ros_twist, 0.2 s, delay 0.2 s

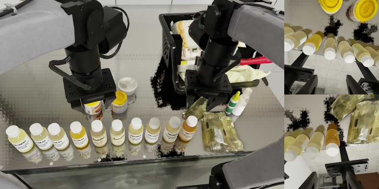R 200 -192 163, -12 3 -99, -20 -98 0, 48. L 200 76 178, 2 -1 -100, 24 -97 1, 48. Camera -98 16 580, 63 -12 -77, -11 -99 6

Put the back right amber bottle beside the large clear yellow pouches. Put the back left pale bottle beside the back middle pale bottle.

right_twist: {linear: {x: 0.001, y: -0.001, z: 0.002}, angular: {x: 0.00, y: 0.00, z: 0.00}}
right_gripper: {position: 0.048}
left_twist: {linear: {x: -0.003, y: -0.001, z: 0.001}, angular: {x: 0.00, y: 0.00, z: 0.00}}
left_gripper: {position: 0.048}
